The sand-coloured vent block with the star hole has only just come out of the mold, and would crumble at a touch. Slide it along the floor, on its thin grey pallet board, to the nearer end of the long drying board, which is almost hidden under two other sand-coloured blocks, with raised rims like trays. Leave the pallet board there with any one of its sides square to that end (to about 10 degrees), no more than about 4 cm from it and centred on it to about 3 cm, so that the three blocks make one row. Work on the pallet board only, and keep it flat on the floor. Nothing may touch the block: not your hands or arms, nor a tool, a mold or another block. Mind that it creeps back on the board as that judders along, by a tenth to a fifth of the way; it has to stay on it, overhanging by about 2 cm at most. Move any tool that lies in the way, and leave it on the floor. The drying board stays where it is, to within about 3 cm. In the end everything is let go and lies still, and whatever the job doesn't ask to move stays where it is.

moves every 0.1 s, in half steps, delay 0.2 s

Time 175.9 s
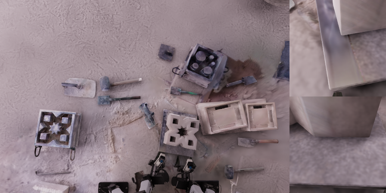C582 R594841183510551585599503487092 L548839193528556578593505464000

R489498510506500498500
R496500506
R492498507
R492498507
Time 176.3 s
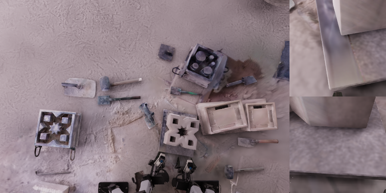C582 R594842182509552585599502488092 L548839193528556578593505464000

R488498515508506504500
R485496523509510507500
R489496521508510505500
R496498518504508505500
R500498517503508503500
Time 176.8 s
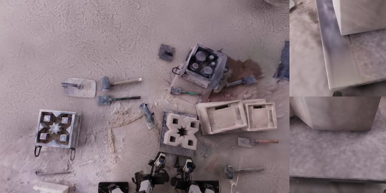C582 R593842183510551586599503486092 L548839193528556578593505464000

R502490523508510499500
R503480531513512500500
R503480531513512500500
R505480530514512497500
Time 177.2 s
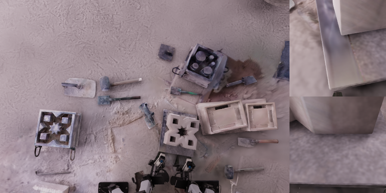C582 R592842184511551586599505485092 L548839193528556578593505464000

R504478528516512496500
R502478529516512496500
R502478529516512496500
R502478529516512496500
R502478529516510496500
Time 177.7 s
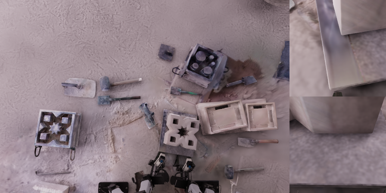C582 R592842185511551585599506484092 L548839193528556578593505464000

R502476529516510496500
R504478528516510496500
R504478528516510496500
R504478528516510496500
R504478528515510494500
R504478528515510494500
R492454548527516499500 L502498499499516498500
R481432564539522503500 L503494497501534497500
R481432564540522504500 L501496497500530500500
R488406572552526498500 L501498497502536506500
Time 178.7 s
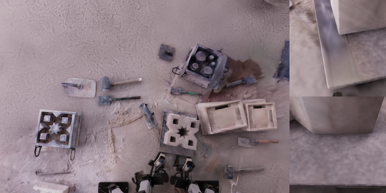C582 R592842185511551585598506483092 L548838192532555577592503460000

R496376582567532492500 L508494497503542501500
R497380580568530494500 L506494500503534503500
R500500500500500500500 L500500500500500500500
R500500500500500500500 L500500500500500500500
